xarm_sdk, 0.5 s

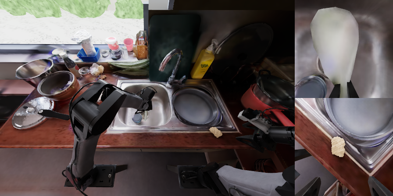R 169 -430 319, 30 26 -92, 70 -71 3, 78. L 398 11 125, 41 -11 -91, 5 -99 14, 10. Camera 55 -3 760, 55 1 -83, 1 -100 0
right.set_servo_cartesian([169.1, -430.1, 319.0, 178.1, -23.6, 45.2])
right.set_gripper_position(723)
left.set_servo_cartesian([398.3, 11.0, 124.9, 171.5, -23.4, 6.1])
left.set_gripper_position(92)

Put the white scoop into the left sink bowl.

right.set_servo_cartesian([173.2, -411.8, 288.4, 180.7, -26.9, 45.5])
right.set_gripper_position(725)
left.set_servo_cartesian([408.5, -26.7, 70.9, 172.4, -27.1, 0.3])
left.set_gripper_position(0)
